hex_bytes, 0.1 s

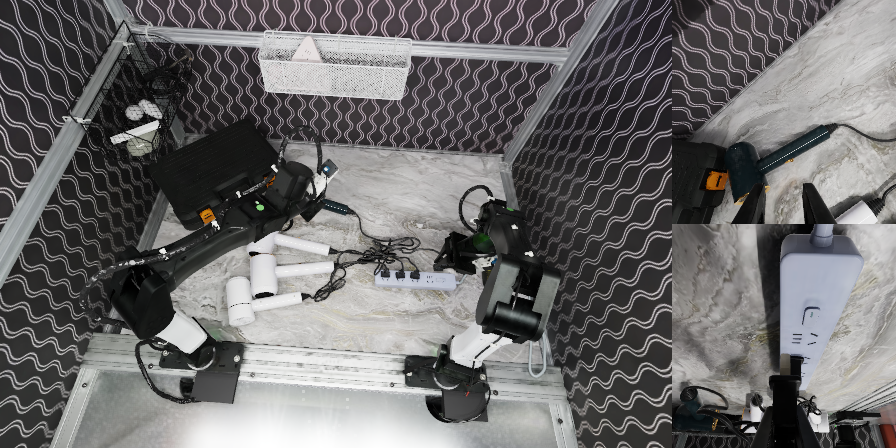R 287 890 408, -47 88 4, -5 2 -100, 13. L -38 743 543, 38 57 73, 69 35 -63, 27. Camera 988, 1 86 51, 100 -1 0

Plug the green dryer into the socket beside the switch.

80480C80A800800800FFF7A47C77BB7A97D679BB8B
